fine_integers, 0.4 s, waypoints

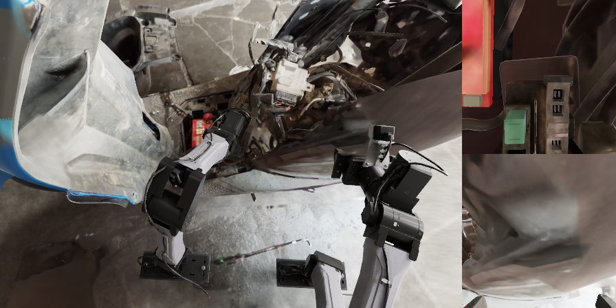R 274 -257 312, 83 -1 -56, -3 -100 -1, 92. L 389 81 36, 32 2 -95, 14 -99 2, 43. Camera -15 42 930, 40 2 -92, 5 -100 1
27372,-25682,31223,27772,-455,14671,9200,38911,8099,3639,-30906,-2214,-5080,4259

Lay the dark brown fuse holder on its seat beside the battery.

27375,-25678,31239,27769,-453,14680,9200,39060,8055,3759,-30915,-2234,-5281,0
